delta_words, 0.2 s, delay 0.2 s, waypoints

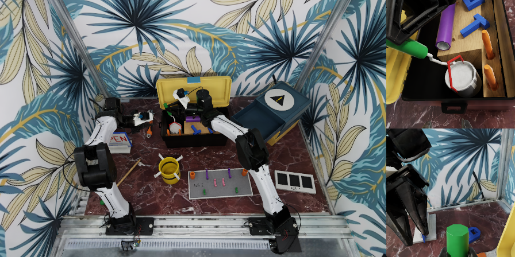R -135 750 625, -99 7 14, 14 7 99, 15. L -217 788 572, 79 51 34, 13 41 -90, 24. Camera 974, -2 83 56, 100 2 0

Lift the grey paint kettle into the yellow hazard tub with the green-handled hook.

R left 1 up 17 near 3 tipaway 2 ccw 1 tipleft 1 close 15 L right 1 near 1 tipaway 0 open 1
